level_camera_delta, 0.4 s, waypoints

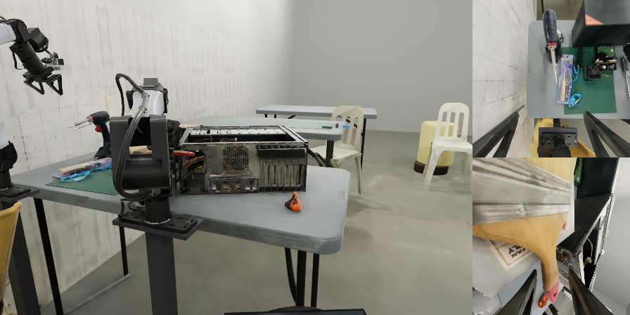R -192 223 912, 13 68 72, 26 -72 64, 43. L -724 64 1235, 17 88 45, 93 1 -37, 92. Camera 393, 0 26 97, 100 0 0

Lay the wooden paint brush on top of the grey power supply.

R501451474499500499501 L500500500
